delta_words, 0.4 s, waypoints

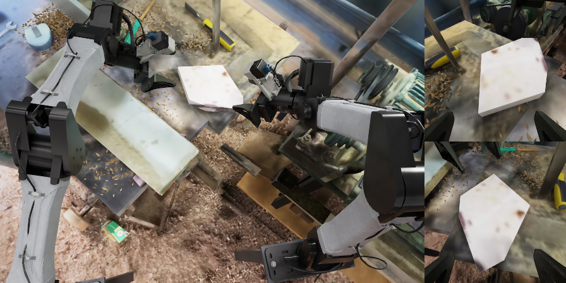R 144 664 382, -73 54 42, 48 -2 88, 92. L -48 667 451, 88 47 8, 5 8 -100, 91. Camera 729, 8 93 35, 100 -9 0

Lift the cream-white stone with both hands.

R down 43 near 5 tipnear 2 open 1 L right 7 down 38 near 2 tipnear 3 tipleft 2 open 1
